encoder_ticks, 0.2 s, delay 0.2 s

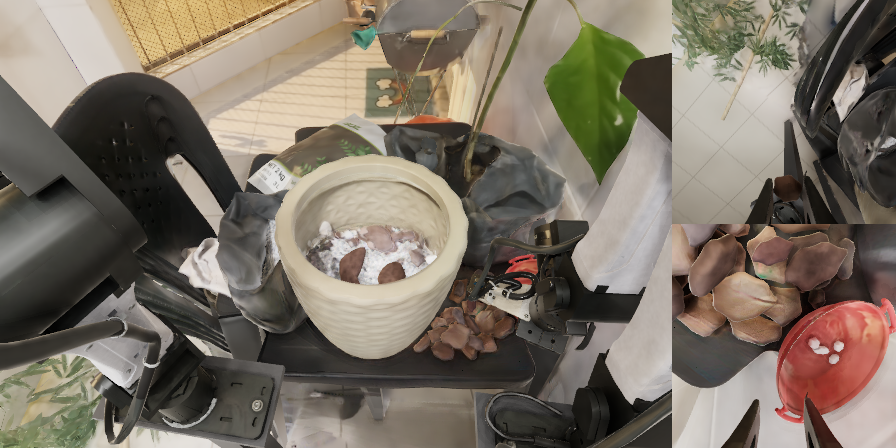R joints 4 112 12 30 8 -68, 223 -238 78, 36 -10 -93, 88 -31 37, 30. L joints 64 70 63 -68 3 8, 112 446 356, 15 22 -96, 83 -55 0, 19. Camera -112 -13 707, 61 16 -77, 16 -98 -8
2089,3327,2190,2389,2135,1271,30,2776,2843,2765,1273,2079,2135,19

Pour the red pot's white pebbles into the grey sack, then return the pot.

2084,3327,2183,2391,2149,1273,30,2776,2843,2765,1273,2079,2135,0
